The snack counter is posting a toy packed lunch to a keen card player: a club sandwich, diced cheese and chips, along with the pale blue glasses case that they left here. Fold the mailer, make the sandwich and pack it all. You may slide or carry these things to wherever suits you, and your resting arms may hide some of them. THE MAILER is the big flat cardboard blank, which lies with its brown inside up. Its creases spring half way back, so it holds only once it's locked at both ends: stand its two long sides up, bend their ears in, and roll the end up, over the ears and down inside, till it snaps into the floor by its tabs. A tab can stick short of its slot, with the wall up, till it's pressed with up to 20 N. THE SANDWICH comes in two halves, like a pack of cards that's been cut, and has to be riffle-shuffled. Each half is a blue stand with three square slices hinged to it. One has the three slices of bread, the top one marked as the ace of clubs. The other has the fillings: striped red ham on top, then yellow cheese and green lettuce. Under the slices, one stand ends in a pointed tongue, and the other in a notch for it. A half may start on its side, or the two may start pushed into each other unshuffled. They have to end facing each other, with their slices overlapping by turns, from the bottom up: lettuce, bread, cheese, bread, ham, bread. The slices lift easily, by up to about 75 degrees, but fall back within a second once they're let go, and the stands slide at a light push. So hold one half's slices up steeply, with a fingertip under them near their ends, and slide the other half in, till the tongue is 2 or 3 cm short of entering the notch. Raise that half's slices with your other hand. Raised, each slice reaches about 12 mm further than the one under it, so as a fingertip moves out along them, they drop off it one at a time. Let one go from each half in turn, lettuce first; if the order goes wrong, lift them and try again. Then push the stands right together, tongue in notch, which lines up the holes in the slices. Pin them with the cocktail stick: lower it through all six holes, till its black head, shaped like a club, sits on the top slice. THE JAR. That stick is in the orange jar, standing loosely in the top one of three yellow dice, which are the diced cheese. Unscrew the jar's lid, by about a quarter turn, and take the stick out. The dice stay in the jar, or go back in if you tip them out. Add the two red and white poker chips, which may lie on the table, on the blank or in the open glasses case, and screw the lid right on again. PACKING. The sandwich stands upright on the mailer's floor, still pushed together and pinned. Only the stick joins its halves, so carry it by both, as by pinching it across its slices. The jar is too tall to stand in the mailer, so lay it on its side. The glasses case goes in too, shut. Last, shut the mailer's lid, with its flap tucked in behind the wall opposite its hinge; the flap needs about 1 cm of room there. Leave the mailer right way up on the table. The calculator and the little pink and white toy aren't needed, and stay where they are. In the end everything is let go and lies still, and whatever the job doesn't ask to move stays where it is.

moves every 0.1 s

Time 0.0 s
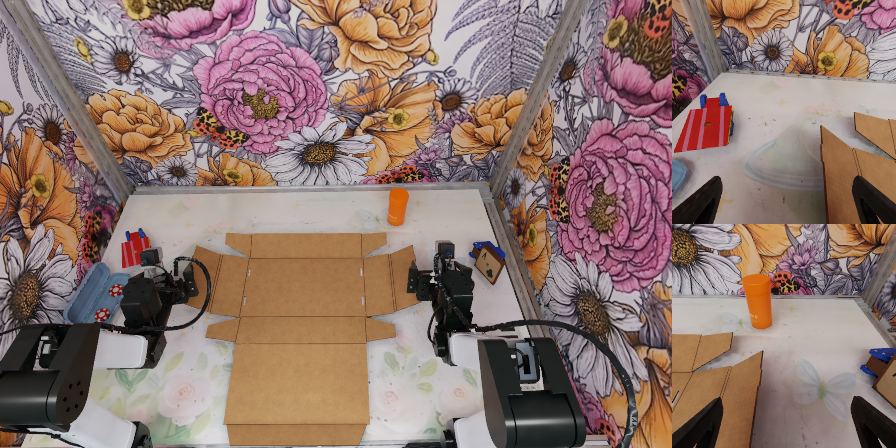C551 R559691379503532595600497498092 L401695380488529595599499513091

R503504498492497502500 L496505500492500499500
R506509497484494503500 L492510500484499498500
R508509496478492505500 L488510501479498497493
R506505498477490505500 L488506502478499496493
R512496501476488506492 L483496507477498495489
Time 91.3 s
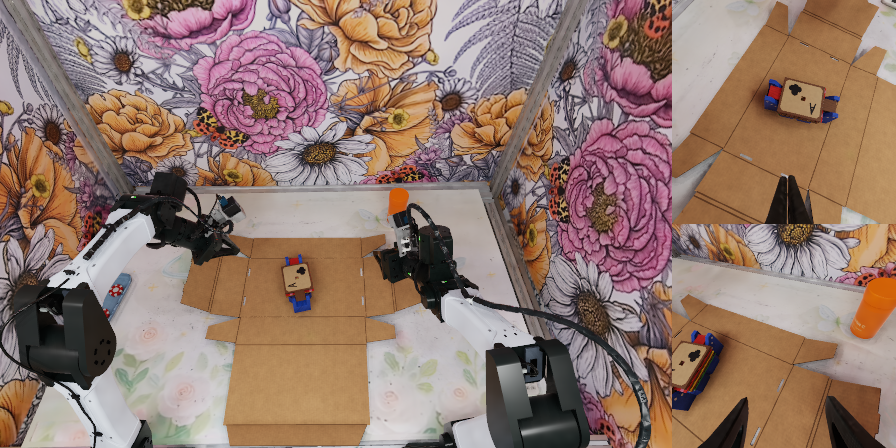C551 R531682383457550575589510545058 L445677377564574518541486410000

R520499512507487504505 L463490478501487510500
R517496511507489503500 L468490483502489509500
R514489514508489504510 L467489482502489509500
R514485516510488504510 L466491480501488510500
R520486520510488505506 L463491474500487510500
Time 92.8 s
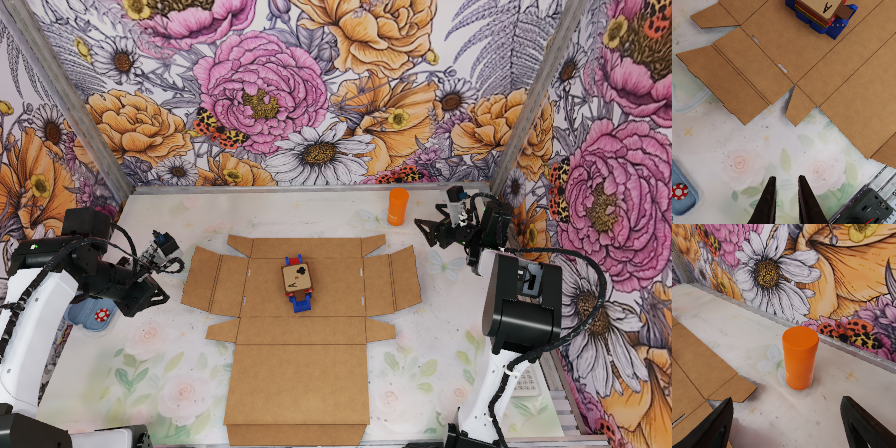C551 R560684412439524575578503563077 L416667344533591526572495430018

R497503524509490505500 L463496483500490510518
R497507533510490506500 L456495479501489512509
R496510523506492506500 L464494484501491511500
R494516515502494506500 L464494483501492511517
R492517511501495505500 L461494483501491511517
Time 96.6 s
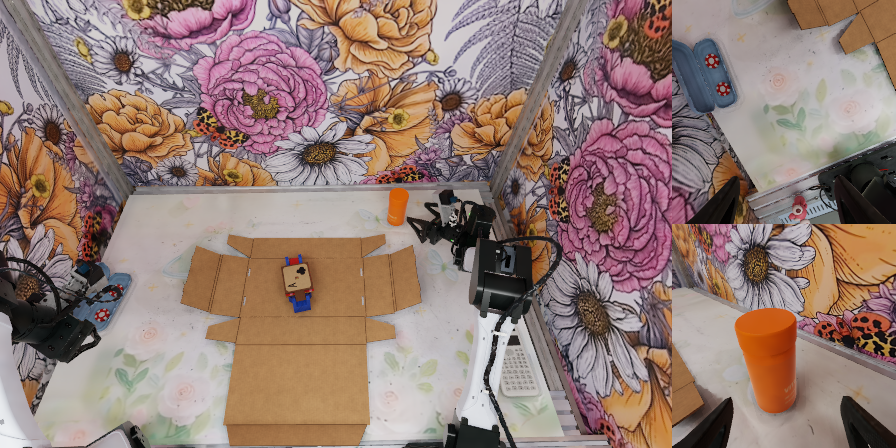C551 R559702429432514572573505568077 L388661323505595531587511453066

R500503498 L497498504
R501503498 L497498504
R500503498 L497499504
R500503498 L498499504
R500503498 L498499504
R500503498 L498499504
R500502498 L498499503
R500503498 L498499503
R500503498 L498499503
R500502498 L498499503
R500502498 L498499503
R500502498 L498499503
R500502498 L498499502
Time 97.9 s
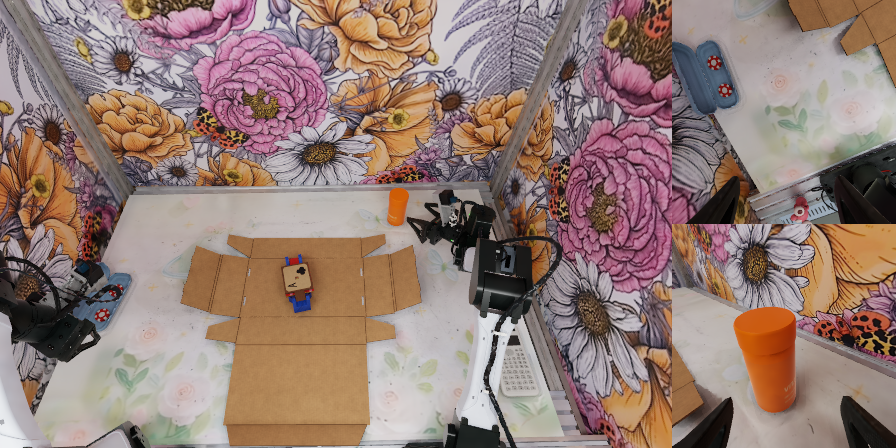C551 R559703429432514572573505568077 L388661324504595532587512452066

R500503498 L498499502
R500502499
hold
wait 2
R493505503500498500506
R486511507500497500506
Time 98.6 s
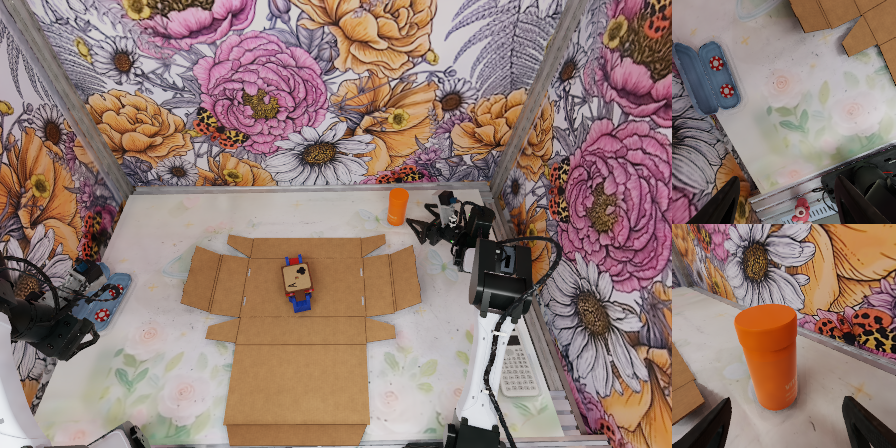C551 R558704429432515572573506568081 L387661324504595532587512453066

R480515511501495500506
R478514514502495500500
R484506512503496500500
R488499512504497500500
R492495513505498499500
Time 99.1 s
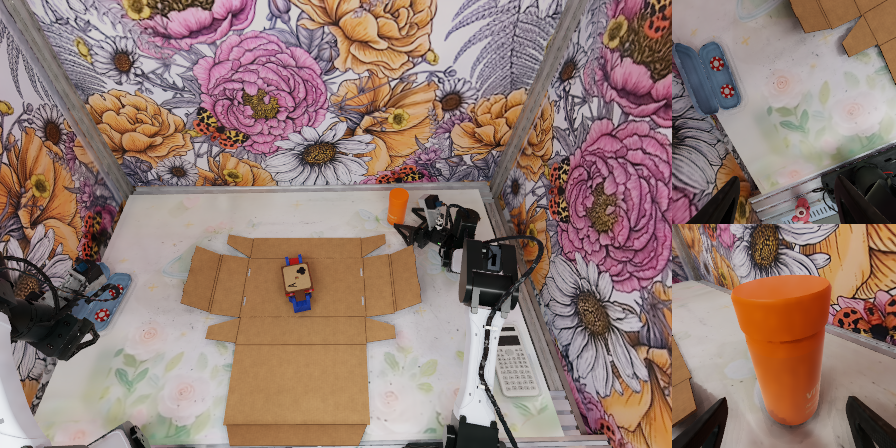C551 R551711432428516568570507571085 L387661324504595532587512453066

R492494514506498499500
R493496510504498499500
R493497509504498499500
R494497508504498500500
R494497510504498500500
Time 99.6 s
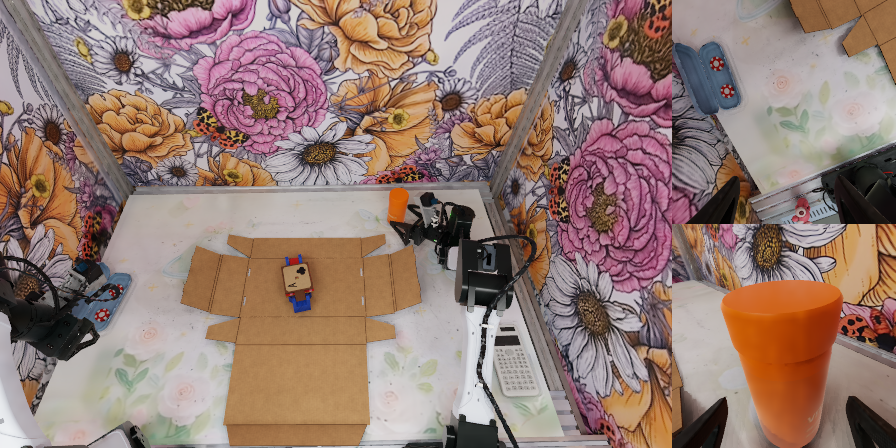C551 R548711434427514567568505573085 L387661324504595532587512453066

R493498509504498499500
R492497509504498499500
R493495507504498499500
R496495506504499500500
R499495505503499500500
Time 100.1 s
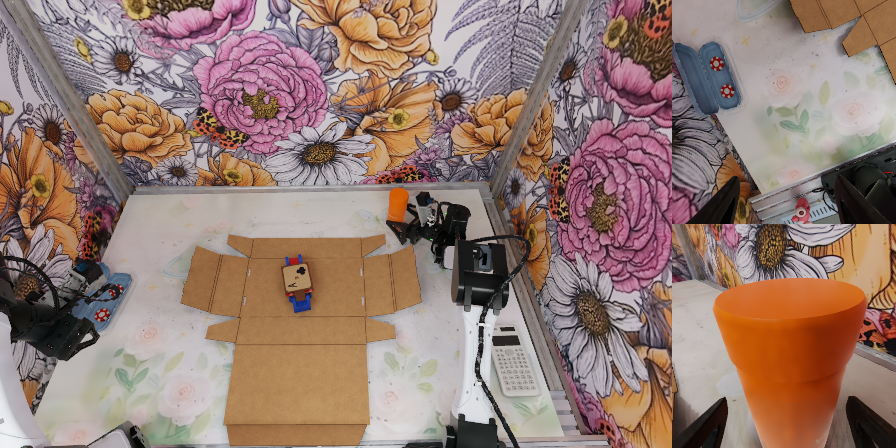C551 R546712436426514566567504574085 L387661324504595532587512453066

R500495505503499500500
R500494505503499500500
R500493505503499500500
R500494504503499500500
R500494504503499500500
R500495504
R500494504
R500495504
R500494504
R500494504503499500500
R500494504503499500500
R500494504503499500500
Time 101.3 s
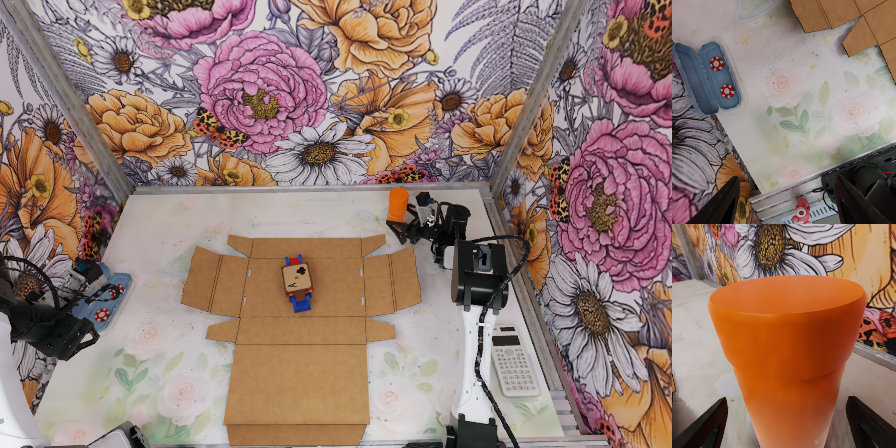C551 R546712436426514566567504574085 L387661324504595532587512453066

R500494504503499500500
R500494503
R500496501
R500498500
R499498499
R499498499
R499498499
R500498499
R500498499
R500498499
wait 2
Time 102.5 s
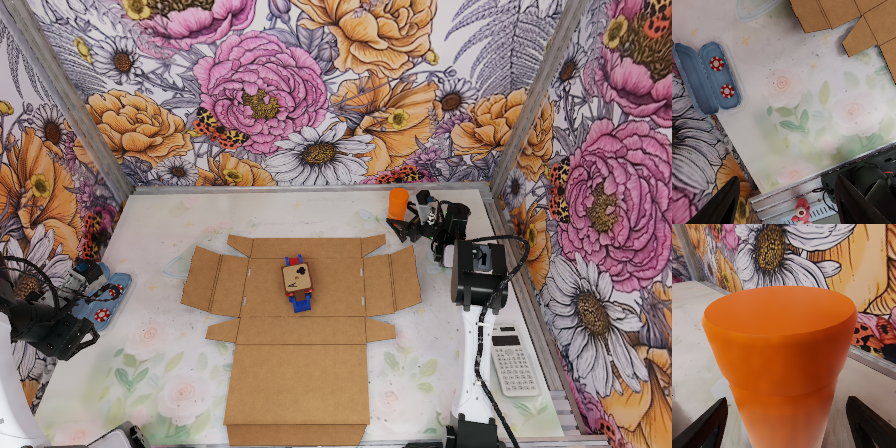C551 R546711437426513566567503575085 L387661324504595532587512453066

R500499499501500500460
R500499500501500500460
R500500500500500500460
R500500500500500500460
R500500500500500500460
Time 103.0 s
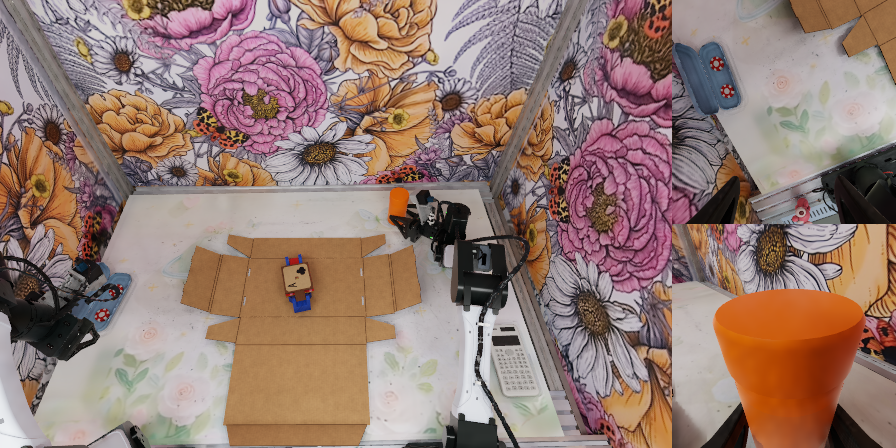C551 R546711437426512566566502575053 L387661324504595532587512453066

R500500500500500500460
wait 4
R501485501503501499490
R501470503505501499490
R501464503507501499490
R499450502506501499490
R498436500506501499490
R497432500506501499490
R490430495504501499490
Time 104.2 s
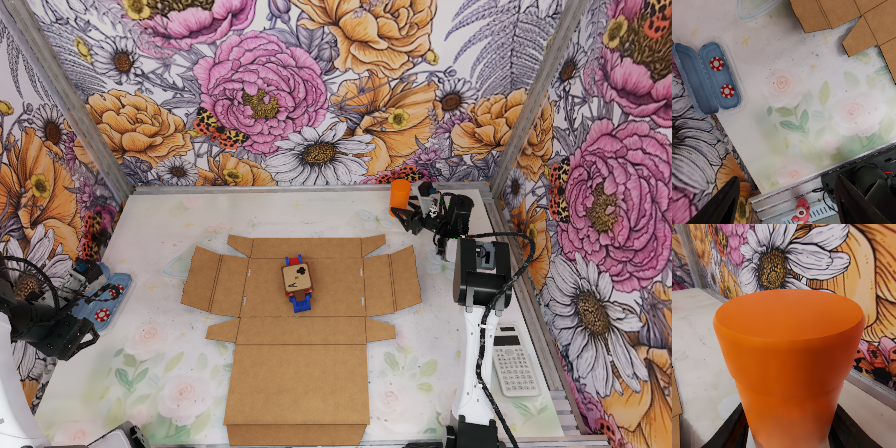C551 R546700437426510566566499575053 L387661324504595532587512453066

R483437490500501499490
R482452488497501500490
R473463488497501500490
R468472487
R469480487
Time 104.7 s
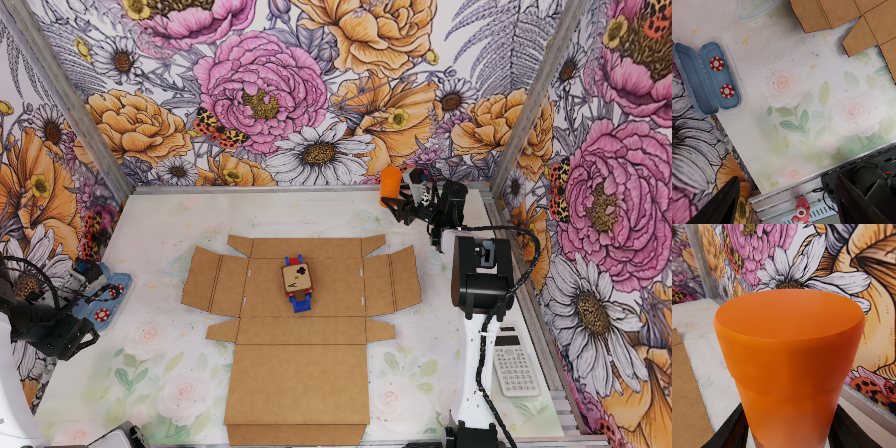C551 R536689433424512564564502576053 L387661324504595532587512453066

R465480487499501500490
R464476488
R463473488503502500490
R475472491504502499490
R474469492506502499490
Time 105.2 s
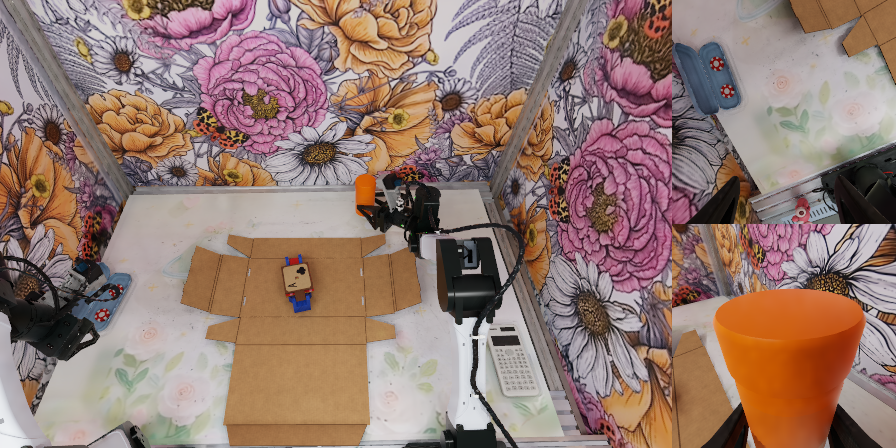C551 R520690428422515560562505579053 L387661324504595532587512453066

R473467491506502500490
R467467488506502500490
R472467490506502500490
R470466488507501500490
R471465488507502501490
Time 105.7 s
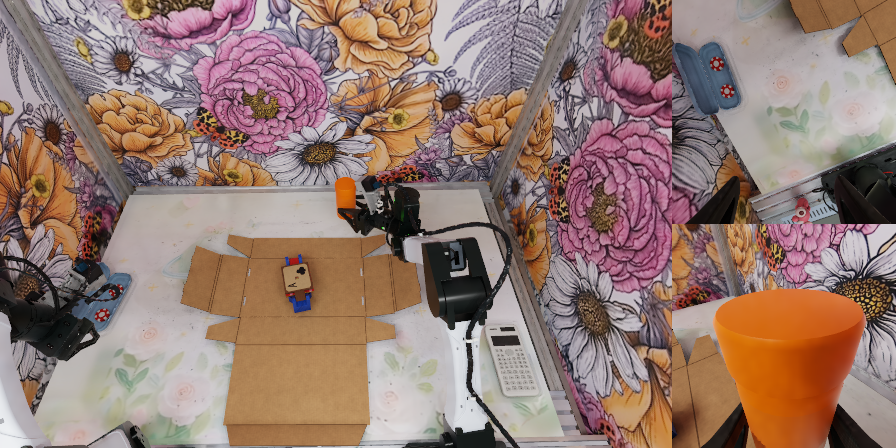C551 R507689424420516558560505580053 L387661324504595532587512453066

R468465486507502501490
R475466489508502501490
R473466486508502501490
R474466484508502501490
R470466481508502502490
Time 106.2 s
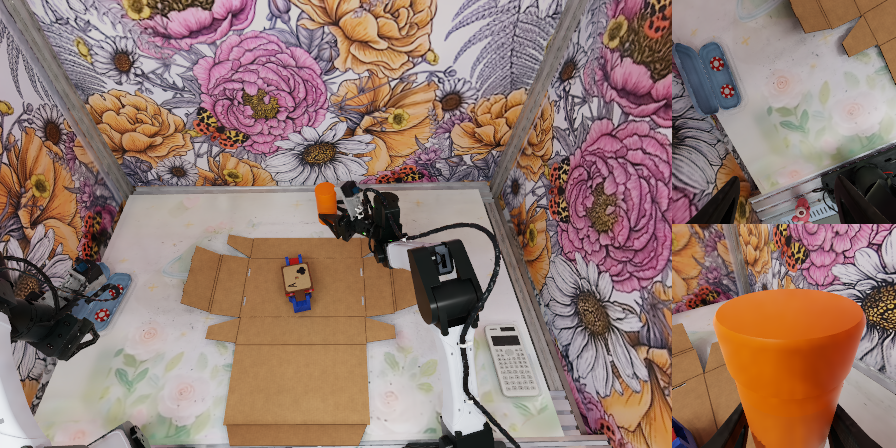C551 R495688419419517557558505581053 L387661324504595532587512453066

R476465485508502502490
R475466483508502502490
R476467482508502502490
R473467480508502503490
R478467484508502503490
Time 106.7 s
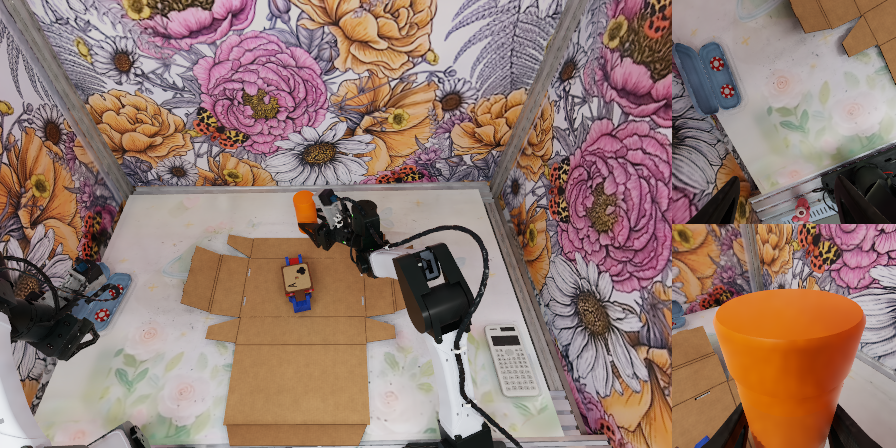C551 R481688411417517554555505583053 L387661324504595532587512453066

R476467482508502503490
R476467481508502503490
R472466479508502503490
R478465483508502503490
R477465482508502504490
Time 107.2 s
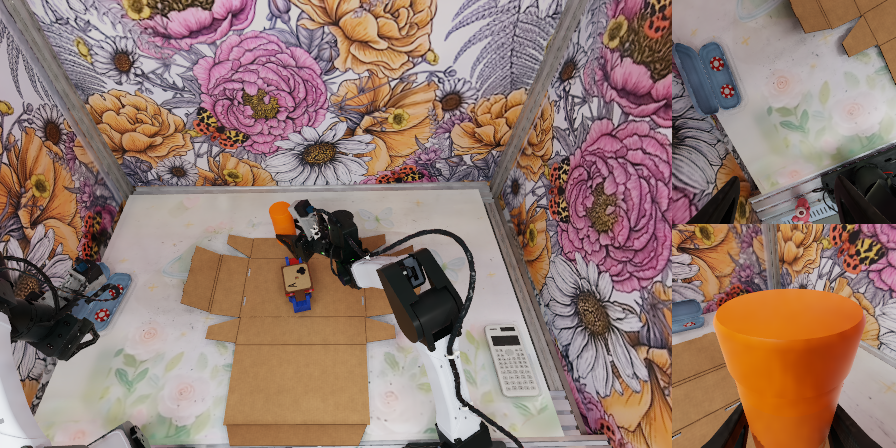C551 R468688402415518550552504586053 L387661324504595532587512453066

R478466482508503504490
R474466479508503504490
R479466483507502504490
R479465480508502505490
R480465479508503505490
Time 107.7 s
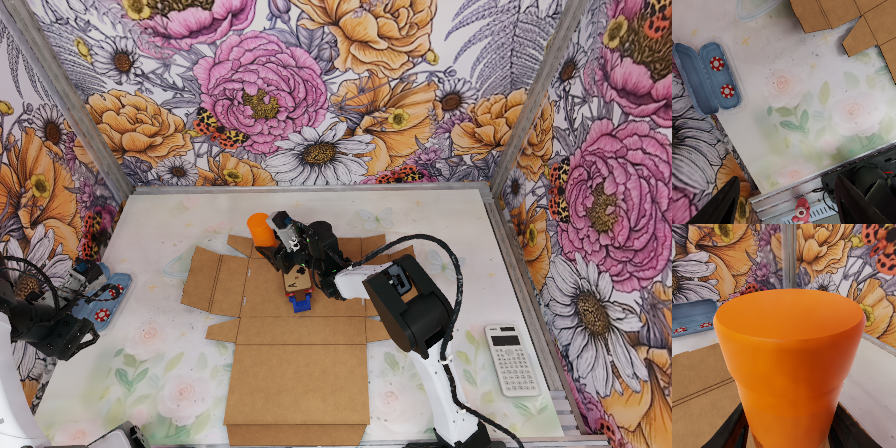C551 R456689394414518548550503587053 L387661324504595532587512453066

R477466475508503506490
R483465480508502506490
R482466478508502506490
R484466477507502506490
R481468473507503506490
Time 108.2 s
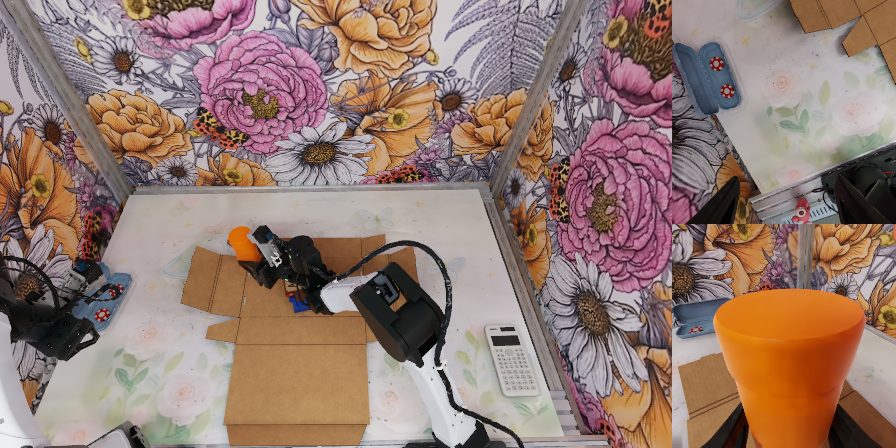C551 R447690384413518546548503588053 L387661324504595532587512453066

R486467479507503506490
R484466476507502507490
R484466477507502507490
R481468473507503507490
R486468479507503507490
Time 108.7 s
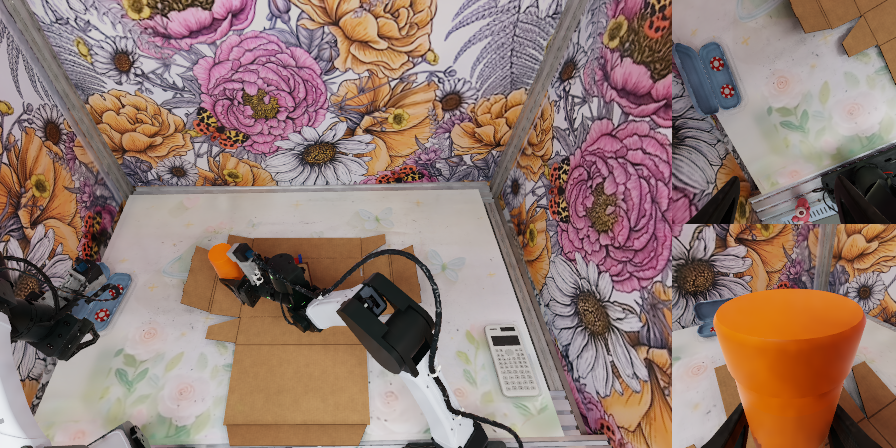C551 R438691374412518544545502589053 L387661324504595532587512453066

R484470476506502507490
R484472477506502506490
R481474474505503506490
R486474480505503506490
R484476478505502507490
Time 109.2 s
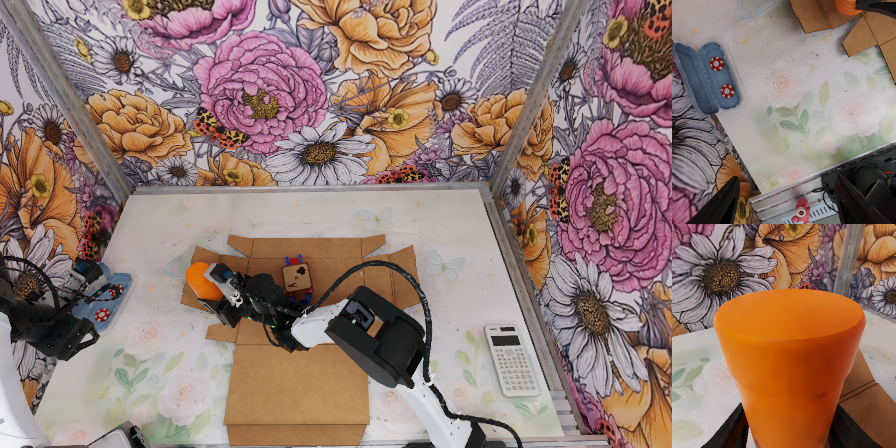C551 R428691360410518540541501591053 L387661324504595532587512453066

R484478478505502507490
R483480478504503507490
R481486473504502506490 L514499500499499501500
R479490470503501506490 L527498501498499502500
R484491478503502505490 L529498500498499502500
